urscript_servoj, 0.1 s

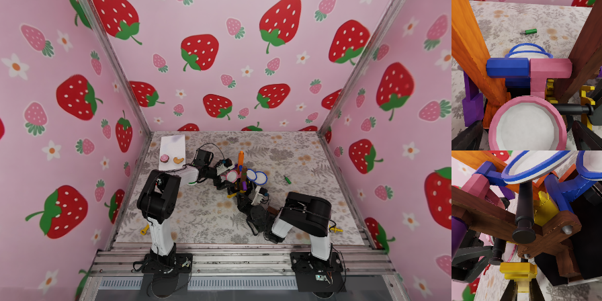R joints 61 114 24 74 32 68, 274 -4 59, 87 45 -22, 6 -53 -84, 13. L joints -19 110 63 -6 53 45, 360 37 90, 9 -88 -48, -99 -10 1, 92. Camera -118 62 886, 63 0 -78, -1 -100 -1
servoj([1.0690, 1.9829, 0.4261, 1.2989, 0.5617, 1.1796]) # right
rq_move(221) # right
servoj([-0.3366, 1.9164, 1.1062, -0.0962, 0.9208, 0.7815]) # left
rq_move(10) # left

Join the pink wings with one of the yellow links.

servoj([1.0690, 1.9828, 0.4261, 1.2979, 0.5617, 1.1796]) # right
rq_move(255) # right
servoj([-0.3366, 1.9164, 1.1062, -0.0947, 0.9208, 0.7811]) # left
rq_move(21) # left
